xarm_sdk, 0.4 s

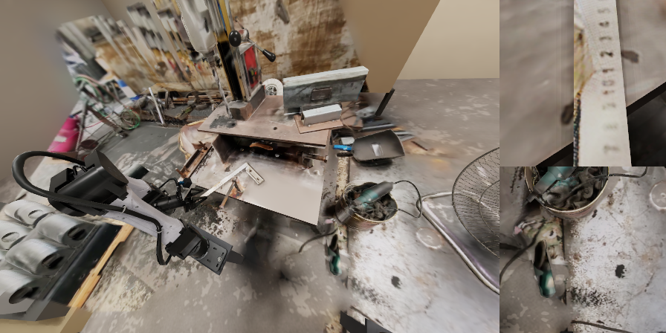R 277 -357 300, 46 -1 -89, 1 -100 1, 92. L 182 443 8, 72 -42 -55, -52 -86 -2, 44. Camera 53 3 549, 49 41 -77, 42 -88 -21
right.set_servo_cartesian([276.7, -356.6, 300.0, 179.2, -27.2, 0.9])
right.set_gripper_position(850)
left.set_servo_cartesian([181.8, 443.0, 7.6, -177.8, -56.6, -33.0])
left.set_gripper_position(411)

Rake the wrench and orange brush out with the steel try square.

right.set_servo_cartesian([276.8, -356.6, 300.1, 179.2, -27.3, 0.9])
left.set_servo_cartesian([177.7, 435.2, -2.8, -182.3, -57.7, -28.8])
left.set_gripper_position(400)
